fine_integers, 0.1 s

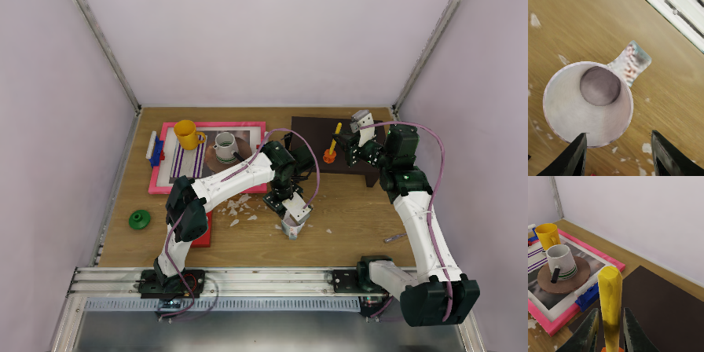R 330 -193 325, 75 60 -29, 63 -78 1, 10. L 176 -53 149, -20 -17 -96, -65 76 0, 35. Camera -173 16 950, 51 0 -86, 0 -100 0
32997,-19265,32486,-21227,-7581,-15759,974,17588,-5304,14948,9995,-27061,1308,3508

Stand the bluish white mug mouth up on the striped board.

32997,-19265,32486,-21227,-7581,-15759,0,17613,-5831,13483,10286,-27097,1921,3452
